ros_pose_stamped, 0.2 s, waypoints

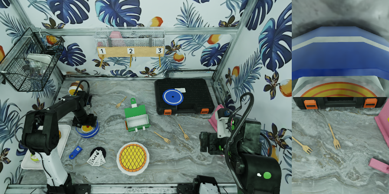R 135 -311 329, 65 0 -76, 0 -100 0, 94. L 348 285 32, -1 0 -100, -3 -100 1, 82. Camera -127 -58 898, 63 0 -78, -1 -100 0
right_pose: {position: {x: 0.1354, y: -0.3107, z: 0.3290}, orientation: {x: -0.938, y: 0.001, z: -0.347, w: 0.002}}
right_gripper: {position: 0.0936}
left_pose: {position: {x: 0.3477, y: 0.2847, z: 0.0320}, orientation: {x: 1.000, y: -0.017, z: -0.005, w: 0.003}}
left_gripper: {position: 0.0816}

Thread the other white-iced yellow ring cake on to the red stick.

right_pose: {position: {x: 0.1352, y: -0.3108, z: 0.3289}, orientation: {x: -0.938, y: 0.002, z: -0.347, w: 0.002}}
left_pose: {position: {x: 0.3480, y: 0.2846, z: 0.0319}, orientation: {x: 1.000, y: -0.017, z: -0.005, w: 0.003}}
left_gripper: {position: 0.0822}
